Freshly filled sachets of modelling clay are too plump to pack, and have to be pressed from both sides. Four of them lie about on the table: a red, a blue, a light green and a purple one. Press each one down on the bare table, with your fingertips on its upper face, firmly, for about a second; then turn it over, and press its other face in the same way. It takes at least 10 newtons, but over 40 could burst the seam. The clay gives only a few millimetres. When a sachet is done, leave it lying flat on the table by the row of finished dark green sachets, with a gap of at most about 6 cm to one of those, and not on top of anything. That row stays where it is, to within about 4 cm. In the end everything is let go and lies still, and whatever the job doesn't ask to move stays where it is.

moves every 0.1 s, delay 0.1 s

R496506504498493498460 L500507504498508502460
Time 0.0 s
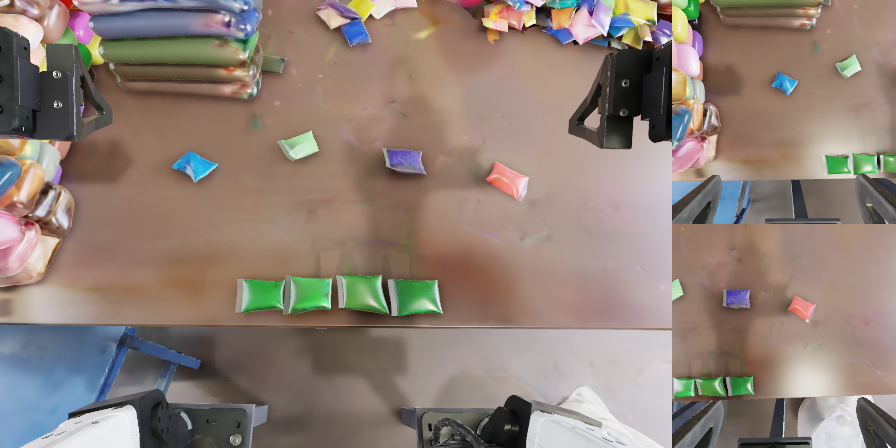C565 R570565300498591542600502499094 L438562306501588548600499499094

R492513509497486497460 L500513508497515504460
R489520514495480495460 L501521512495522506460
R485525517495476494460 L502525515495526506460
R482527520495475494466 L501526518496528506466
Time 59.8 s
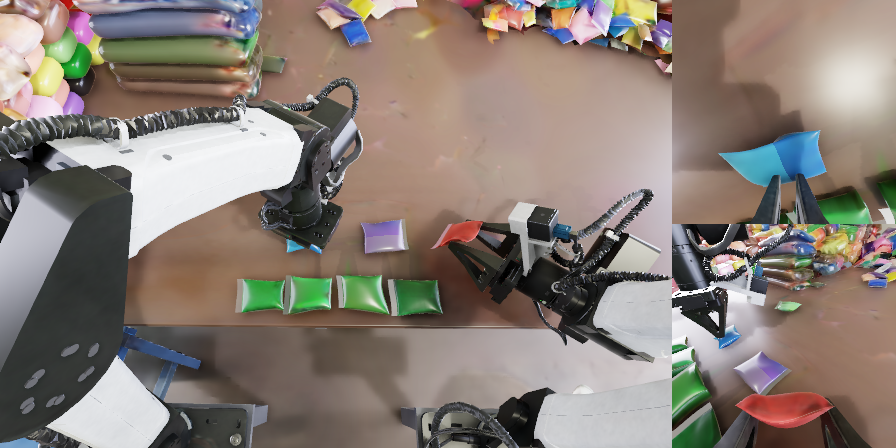C565 R550625301421516560561508579044 L491633305499600500590500456012

R497504497511496500500 L501482501
R497501496511496499500 L500483500
R496500495510496500500 L500483500
R496500495509497500500 L500484500
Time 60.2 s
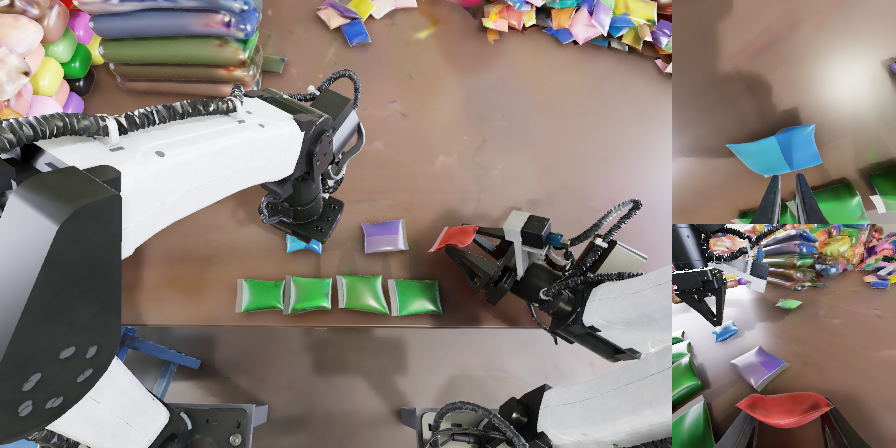C565 R550629302421514559561507579044 L491631306499600499590500456012

R496501496509497499500 L500484501
R497501496509497499500 L500484501
R496499495508497500500 L500486500
R496497495507497500500 L500488501
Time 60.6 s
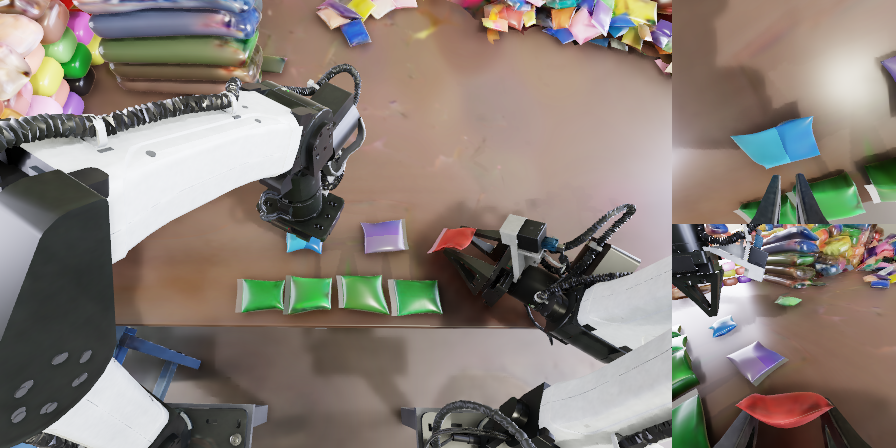C565 R550632302421514560561505579044 L491628306499600499590500456012

R496494495507497500500 L500490501
R496493495507497500500 L501491501
R496493494507497500500 L501491502
R496493494507497500500 L501491502
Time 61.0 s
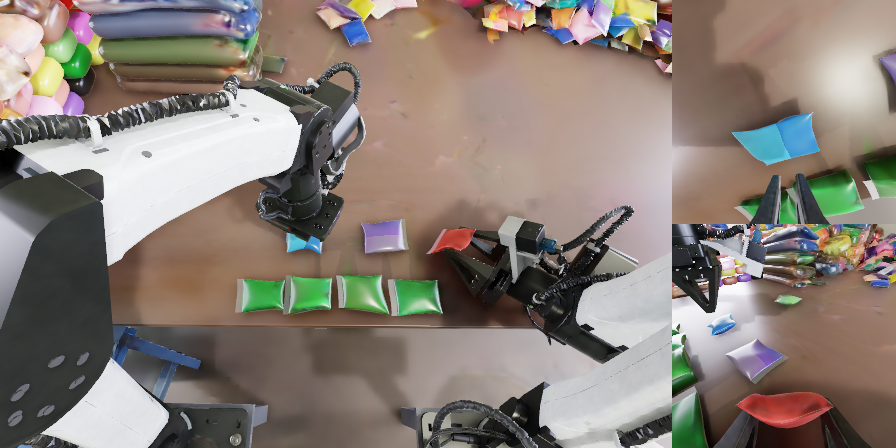C565 R550632302421513559560504580044 L491628305499600499590501456012

R496494495506497500500 L501493502
R497495496505498500500 L500496499
R498497498503499500500 L499499498
hold
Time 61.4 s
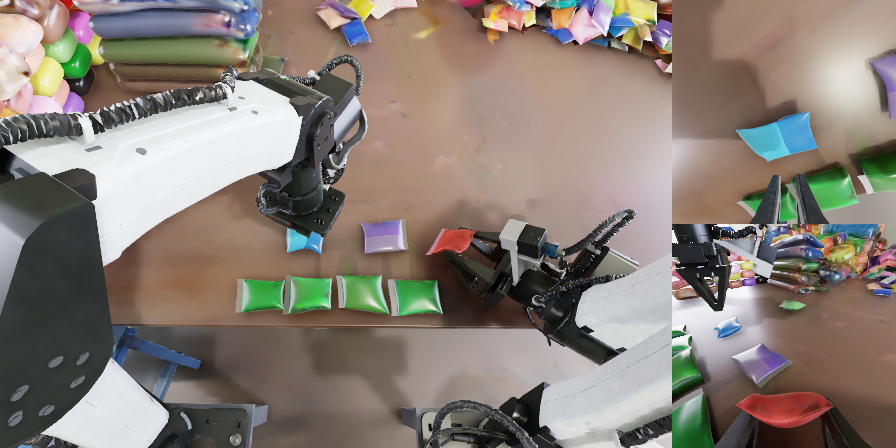C565 R549630301419510558559500581044 L491626306499600498590501456012

hold
hold
hold
hold
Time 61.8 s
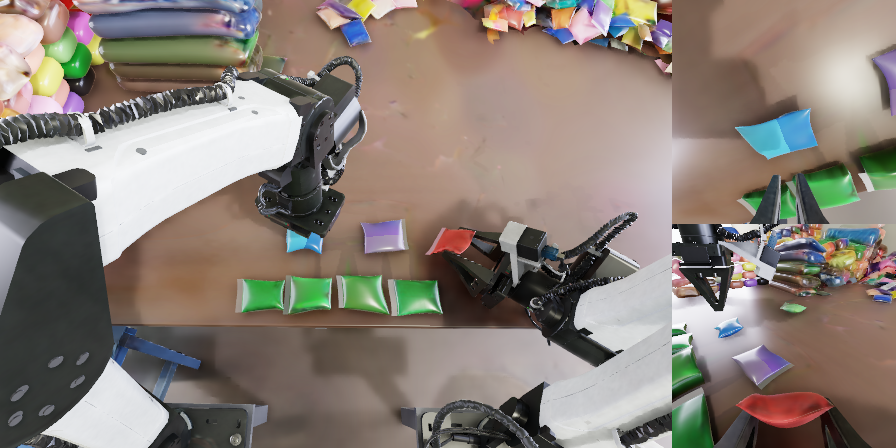C565 R549630301419510558558498581044 L491626306498600498590501456012

hold
hold
hold
hold
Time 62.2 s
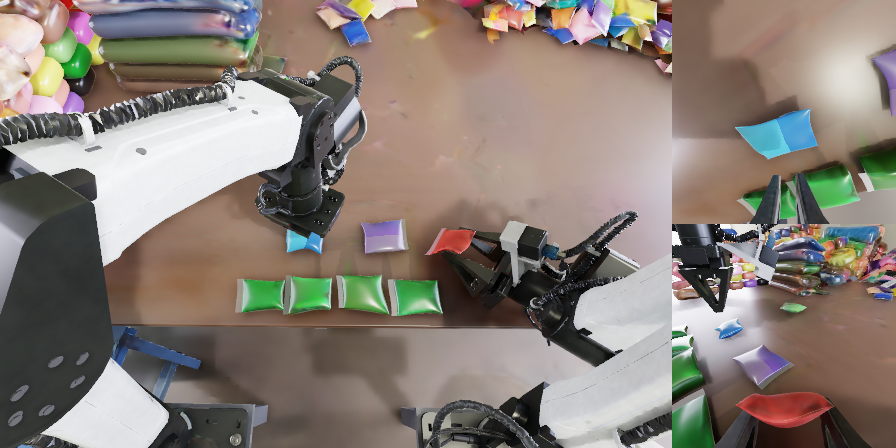C565 R549630301419510558558500581044 L491626306498600498590501456012

R500501500500500499528 L500495505501491499500
R500501500500500499528 L499490510501483499500
R500501500500500499516 L498488514500476500500
L496489514499472500500
